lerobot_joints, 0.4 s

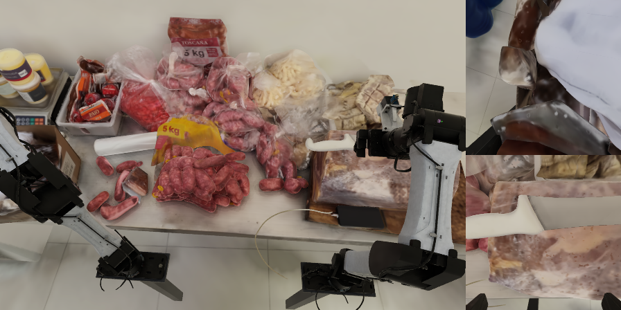R joints -12 77 97 -84 -5 -11, 275 -355 306, 43 0 -90, -1 -100 0, 94. L joints 52 106 105 -82 -22 -57, 177 635 209, -23 32 -92, 93 36 -10, 68. Camera -159 -8 914, 54 4 -84, 6 -100 0
{"right_j1.pos": -12.3, "right_j2.pos": 77.4, "right_j3.pos": 97.2, "right_j4.pos": -84.4, "right_j5.pos": -4.8, "right_j6.pos": -10.7, "right_grip.pos": 100, "left_j1.pos": 51.9, "left_j2.pos": 105.6, "left_j3.pos": 104.6, "left_j4.pos": -82.3, "left_j5.pos": -21.6, "left_j6.pos": -57.4, "left_grip.pos": 71}

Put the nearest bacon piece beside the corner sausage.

{"right_j1.pos": -12.3, "right_j2.pos": 77.4, "right_j3.pos": 97.2, "right_j4.pos": -84.4, "right_j5.pos": -4.8, "right_j6.pos": -10.7, "right_grip.pos": 100, "left_j1.pos": 51.6, "left_j2.pos": 104.8, "left_j3.pos": 103.2, "left_j4.pos": -80.6, "left_j5.pos": -21.5, "left_j6.pos": -54.1, "left_grip.pos": 60}
